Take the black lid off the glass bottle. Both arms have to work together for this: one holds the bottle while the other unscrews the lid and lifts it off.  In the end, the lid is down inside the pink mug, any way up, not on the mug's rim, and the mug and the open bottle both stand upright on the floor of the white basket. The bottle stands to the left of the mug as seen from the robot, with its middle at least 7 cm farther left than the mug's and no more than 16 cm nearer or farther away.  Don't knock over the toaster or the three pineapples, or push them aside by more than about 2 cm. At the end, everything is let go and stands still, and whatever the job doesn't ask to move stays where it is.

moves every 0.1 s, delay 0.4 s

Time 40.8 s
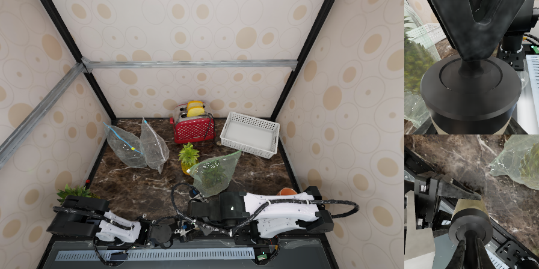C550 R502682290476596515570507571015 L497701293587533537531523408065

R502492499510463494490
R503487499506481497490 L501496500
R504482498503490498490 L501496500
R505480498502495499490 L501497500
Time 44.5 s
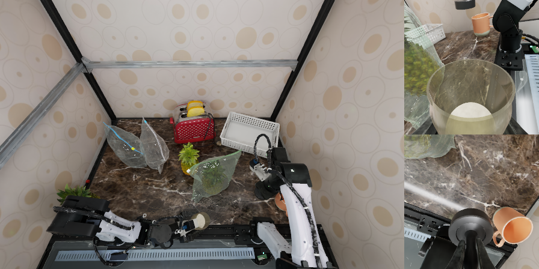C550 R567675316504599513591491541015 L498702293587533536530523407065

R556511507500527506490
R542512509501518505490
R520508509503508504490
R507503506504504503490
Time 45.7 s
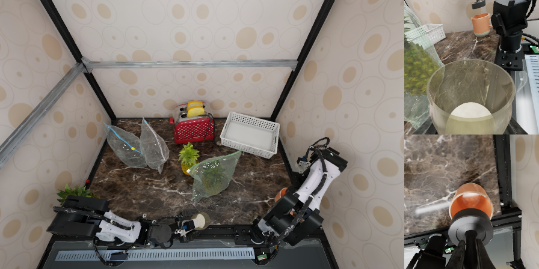C550 R602681317501600498597498475015 L498701293587533536530523407065

hold
hold
R501507499
R502513499
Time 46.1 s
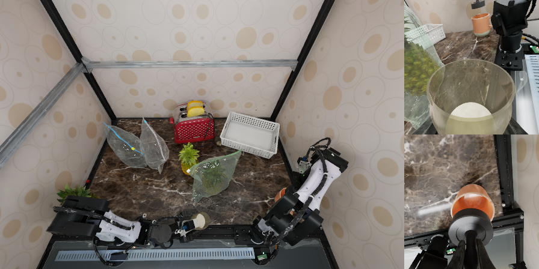C550 R602681318500600500597500475015 L498701293587533536530523407065

R501519499
R500521499
R501521500
R501520500
R501521500
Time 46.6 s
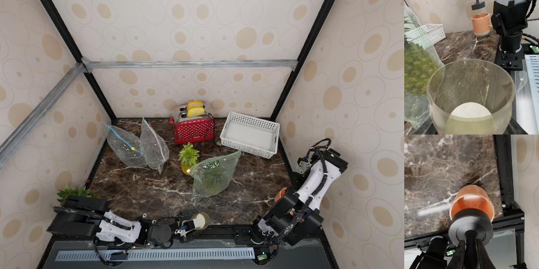C550 R602682318500600500597500474015 L498701293587533536530523407065

R501523501
R501530501
R502536501
R502538501
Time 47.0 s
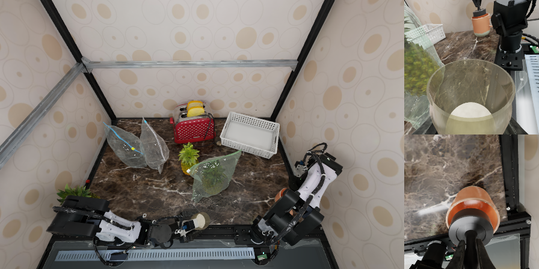C550 R602689317499600499597501474015 L498701293587533536530523407065

R504537503502499498490
R504528503
R504521504
R502512503
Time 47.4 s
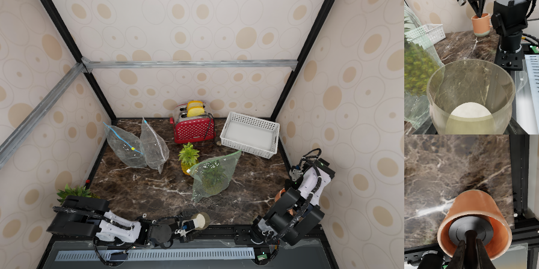C550 R601699317498600498597501474015 L498701293587533536530523407065

R501507501
R499505500
R498504499
R497504498
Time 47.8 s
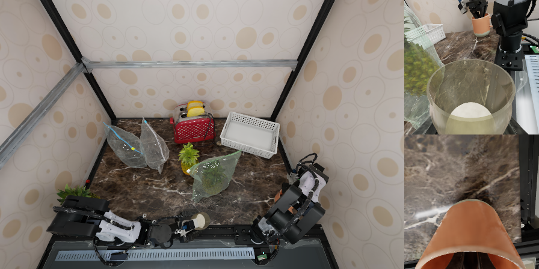C550 R602707317499600499597501474015 L498701293587533536530523407065

R497504497
R497504498499499501516
R498503498499499500516
R499501499499500500514
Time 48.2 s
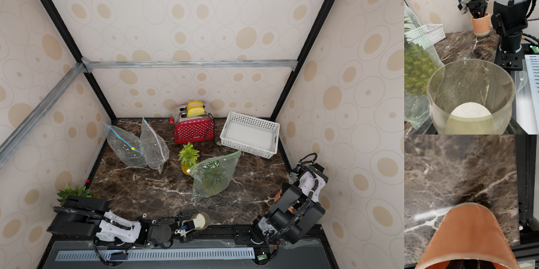C550 R603708318500600500597500474015 L498701293587533536530523407065

hold
hold
hold
R501488500
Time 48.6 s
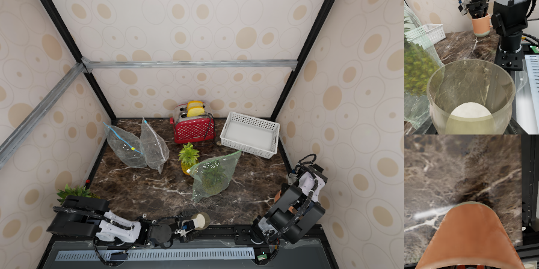C550 R602709317499600500597501475030 L498701293587533536530523407065

R501476500
R502463500
R501455500
R497460497501500499500
R492467495502500500500
R483479496511500498500
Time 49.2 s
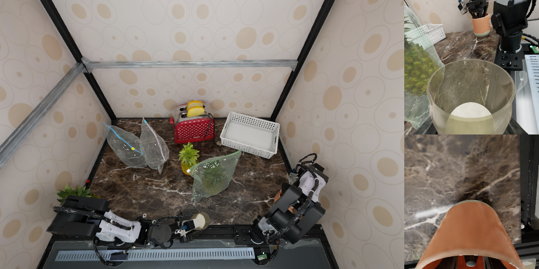C550 R602706318499600500597501475030 L498701293587533536530523407065

R477486499520500496500
R472491503528500493506
R472494507532500492506
R481494512529499493500
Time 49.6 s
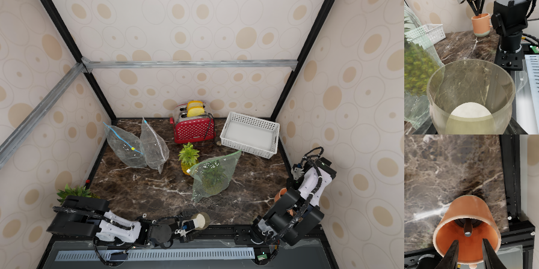C550 R603697319501600501597499475030 L498701293587533536530523407065

R488494514524499495500
R497494514516499497500
R500495512510499498500
R502495509506499498500
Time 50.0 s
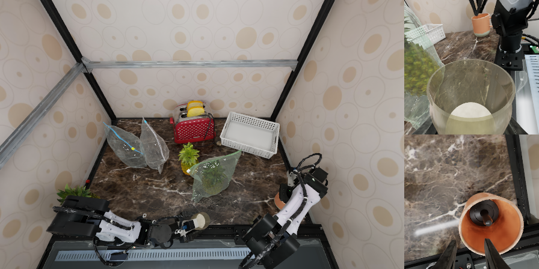C550 R593695316508596525596499473035 L498701293587533536530523407065

R502495507505499498500
R502495505504499498500
R502496505504500498500
R502496504503500498500
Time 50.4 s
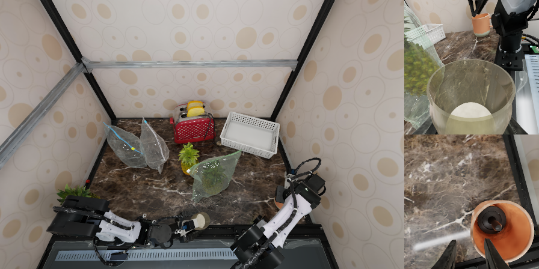C550 R591695318509592538596501474036 L498701293587533536530523407065

R501497502
hold
hold
hold
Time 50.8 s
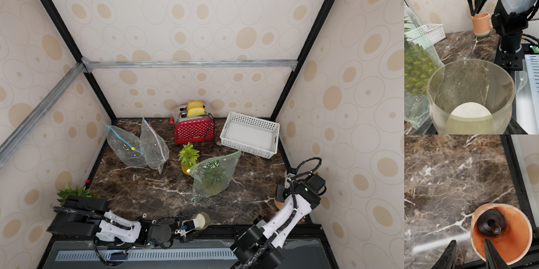C550 R591694319510591540597501474036 L498701293587533536530523407065

hold
R500512503
R500523506
R501532507
R503532509
R507523509
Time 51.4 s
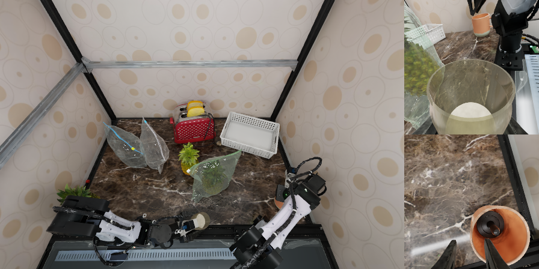C550 R591694320511590542597500474036 L498701293587533536530523407065

R508516508501501497500
R507508505
R505504502
R504501501
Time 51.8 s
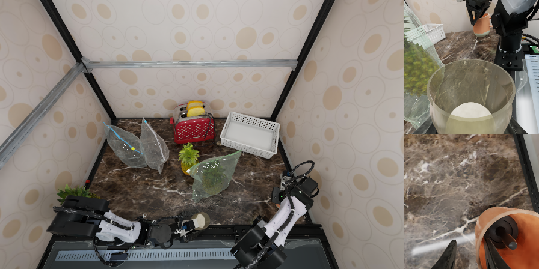C550 R590704321508591541597502475036 L498701293587533536530523407065

R503501500
R502502500
R501502499
R501502499499501500464
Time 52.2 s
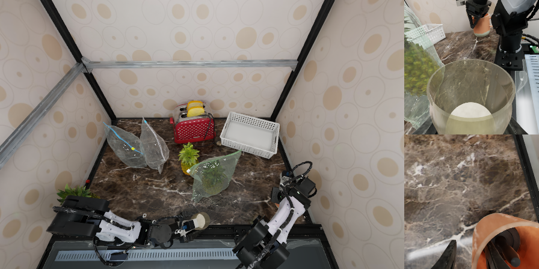C550 R591706323510590543597501475036 L498701293587533536530523407065

R501501499499501500464
R500501499499501500486
R500501499499500501489
R499501499499500501488
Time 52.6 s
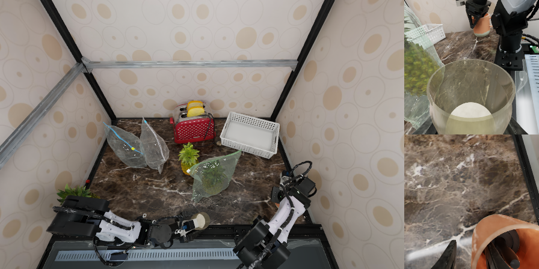C550 R591706323510590543597501475036 L498701293587533536530523407065

R499501499499500501488
R500486501 L508488503501500499490
R500471503 L517477505502500498490
R498458527499495504490 L531453509503501495490
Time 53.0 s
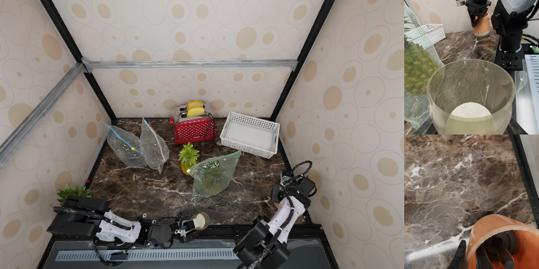C550 R592706323511590542597500474013 L498701293587533536530523407065

R500446553500491504490 L540437513505501494490
R500446575502490503490 L540429516506503495490
R500452582502493502490 L538430516507505498490
R498456580502498499490 L533435518507507501490
R498456580502500497490 L531437519507509502490
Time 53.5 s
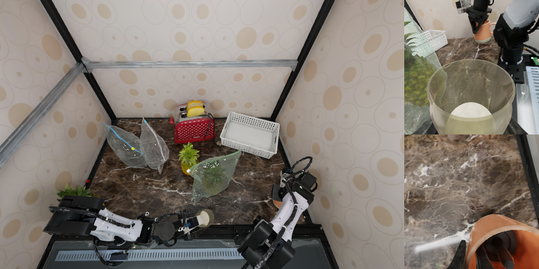C550 R590701326505592538597504477013 L504692295588528538532522408065

R499457581504503495490 L528438523506512502490
R499458581505504494490 L528438525504514502490
R497464581505504494490 L528443531503515502490
R494470582506504494490 L529451535502517502490
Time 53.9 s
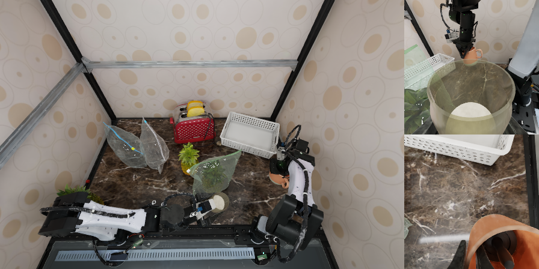C550 R588689352496593536599508490013 L517665303590517539535523409065

R491479583507504494490 L527463543500518503490
R489486582508504495490 L524470548499519504490
R491494580509504495490 L519476554498519503490
R494499579511505495490 L515481558498519503490
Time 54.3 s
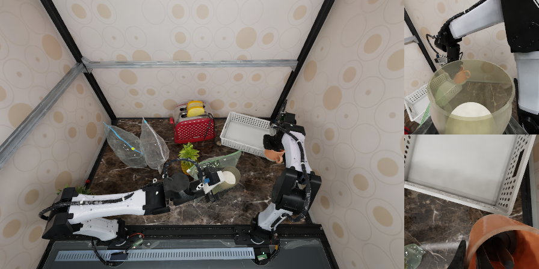C550 R585680380498593538599505491013 L524638316594509534531525408065

R499514557510505496490 L509495562497519503490
R504526537509505496490 L506508565496519505490
R507533520507504497490 L504529563494520506490
R510536518508503496490 L504543562492520508490
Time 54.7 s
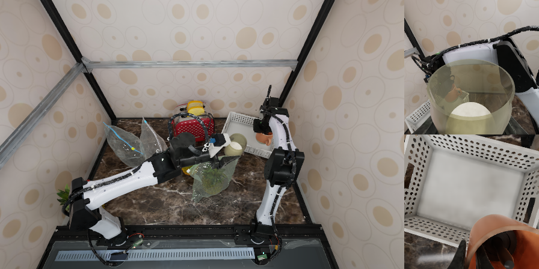C550 R579682407501591541600503491013 L530623338596508525523524406065

R509524521511502496490 L504561552490520509490
R509513523512501496490 L504570545489519509490
R509502524512501496490 L504565527490517507490
R509497522512501496490 L504553514492515505490
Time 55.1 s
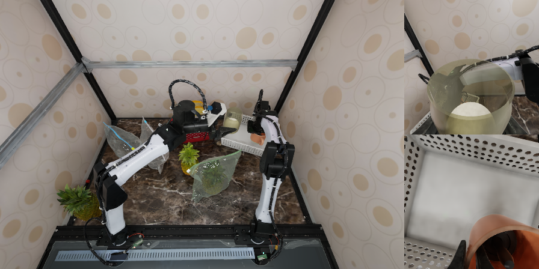C550 R577697414502592539599503488013 L530621365598509515513521403065

R508497517509501496490 L503531501496512503490
R508497513507501497490 L502511495499509500490
R507497511505501497490 L502502492501507499490
R507498510505501497490 L502502493501506499490
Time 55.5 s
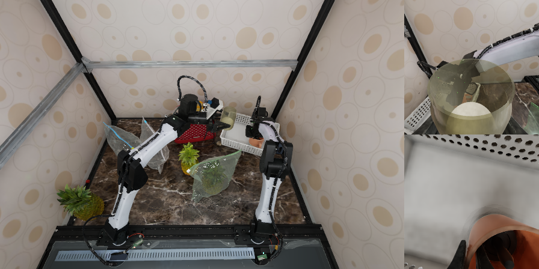C550 R577706416503591542599503488013 L530640384598517503501511401065

R507498509505501497490 L502502495501505499490
R506498509505501497490 L501502495501505499490
R506498508504501498490 L501503497501504500490
R505498506503501498490 L501505499
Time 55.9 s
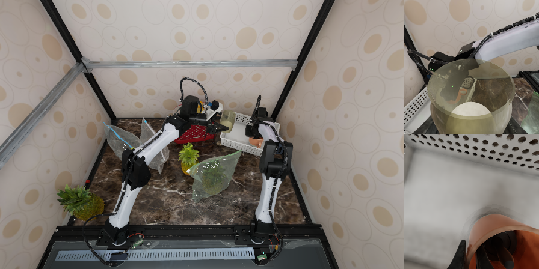C550 R577706418504589544599502488013 L530645384598519498496507400065

R504499505 L502506500
R504499504 L501509501
R503499503 L501508502
R502499501 L500505501
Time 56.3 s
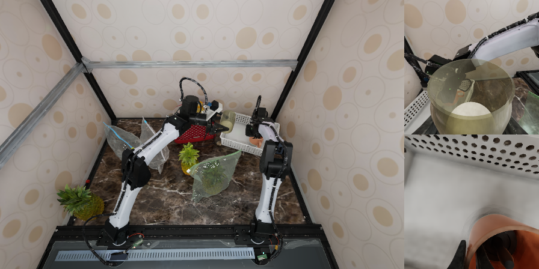C550 R578706419505588547599501487013 L530643383598518495493510401065

L500502501
hold
R500499500500500500522
R500499500500500500522
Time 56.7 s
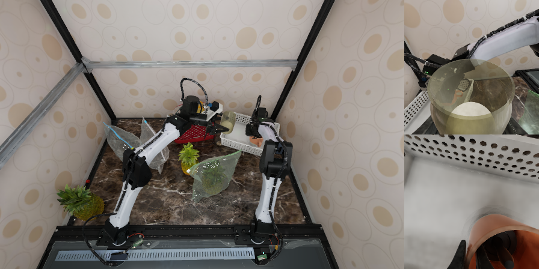C550 R578705420506587548599501487013 L530645383598519493491509401065

R500499500500499500518
R498501497
R498502496
R497502496
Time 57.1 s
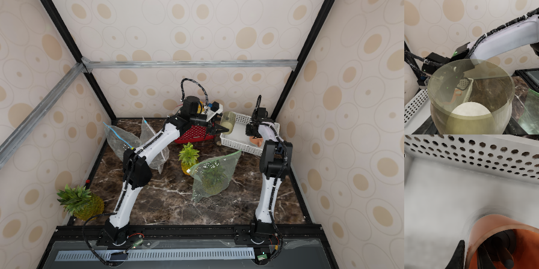C550 R579705420507587549599500486024 L530646383598519493491508401065

R497488492
R497473489
R490449477498496501508
R483426468499493501508
R476413453500488500515
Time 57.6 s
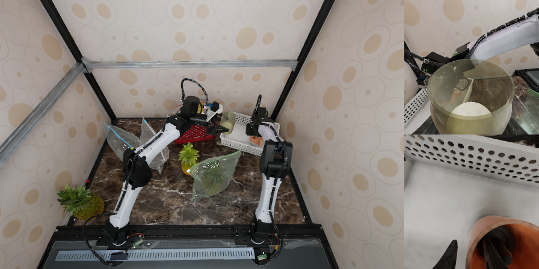C550 R579705421507587550599500487033 L530646383598519493491508401065

R470408445500484500511
R466416436499480500517
R465427432497477499512
R466436429497477499517
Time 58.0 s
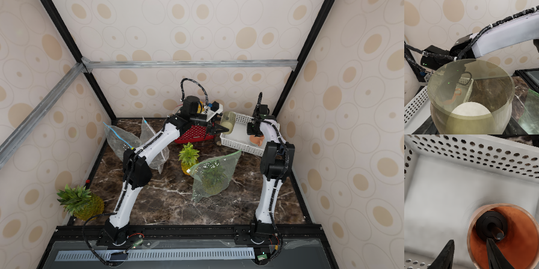C550 R578699416506589545599499488041 L530645383598519493491509401065

R465438429499476499511
R461437429502477501517
R458436430505477502512
R452436433508478504514
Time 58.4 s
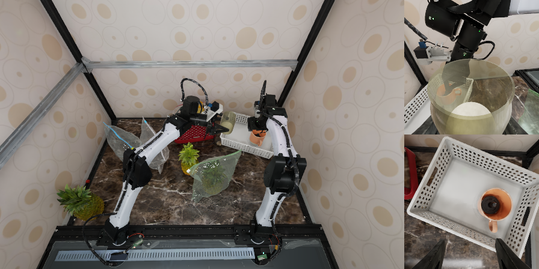C550 R570669400500587549600497506065 L530645383598519493491509401065

R449438436510478505508
R442442454512480508505
R438445470513483510500
R447461492510489510500
